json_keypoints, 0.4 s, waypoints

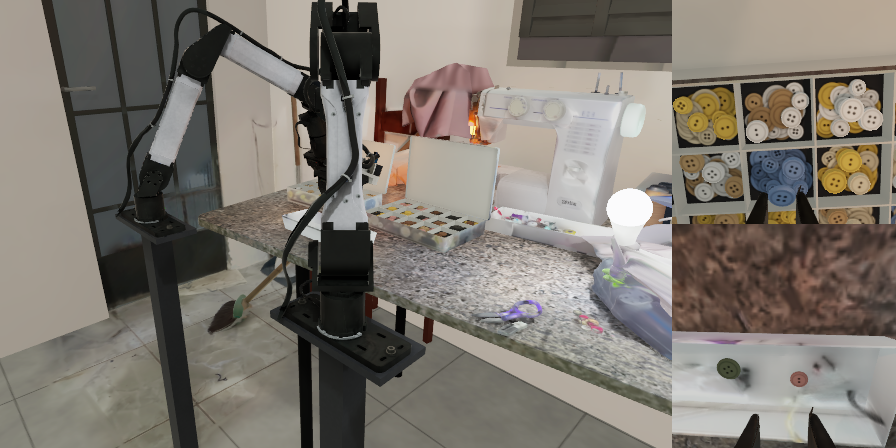R 252 -52 62, 8 9 -99, 0 -100 -9, 24. L 406 133 61, 31 2 -95, 0 -100 -2, 14. Camera -407 -710 391, 66 67 -35, 71 -70 0
{"right": {"points": [241.9, -62.0, 181.4, 251.9, -29.4, 64.2, 252.0, -73.7, 60.3]}, "left": {"points": [369.0, 130.6, 175.0, 405.9, 116.1, 60.5, 405.9, 150.0, 61.2]}}

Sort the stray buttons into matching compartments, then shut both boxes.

{"right": {"points": [243.5, -61.2, 174.1, 251.5, -30.6, 56.4, 251.5, -74.1, 53.1]}, "left": {"points": [370.1, 130.7, 174.1, 407.0, 118.1, 59.7, 407.0, 148.0, 60.3]}}
